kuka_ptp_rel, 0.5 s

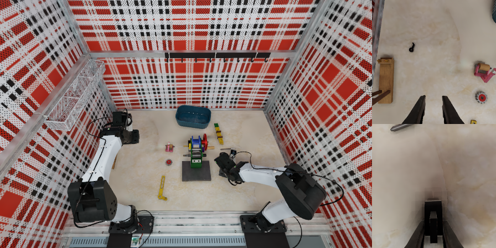R joints 38 87 35 -19 24 50, 261 -187 18, 49 -12 -86, -26 -96 -1, 20. L joints 5 82 71 -47 0 0, 364 329 194, 53 5 -85, 8 -100 -1, 22. Camera -125 52 895, 64 0 -77, -1 -100 0

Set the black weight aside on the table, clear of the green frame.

R: PTP_REL {A1 0.05, A2 0.12, A3 0.05, A4 0.04, A5 0.02, A6 0.05}
R: GRIP(7.4)
L: GRIP(22.3)
